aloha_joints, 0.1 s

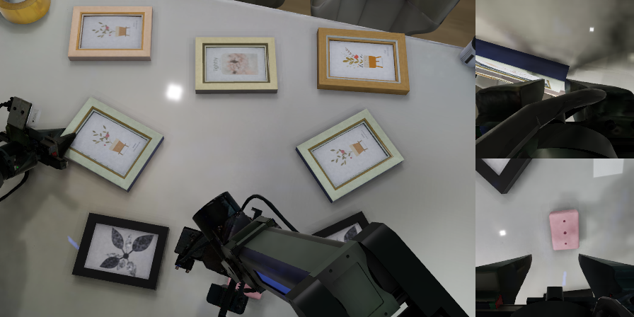R joints 37 124 55 -16 0 -32, 251 -43 61, 5 6 -100, -95 32 -3, 66. L joints 16 158 78 31 46 19, 497 295 16, 65 -53 -55, 44 85 -29, 24. Camera 153 -13 846, 35 -3 -94, 2 -100 4
[0.275, 2.760, 1.369, 0.547, 0.800, 0.335, 0.29, 0.652, 2.156, 0.953, -0.275, 0.003, -0.562, 0.79]

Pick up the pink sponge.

[0.275, 2.760, 1.370, 0.540, 0.787, 0.335, 0.00, 0.668, 2.166, 0.949, -0.315, -0.007, -0.588, 0.79]
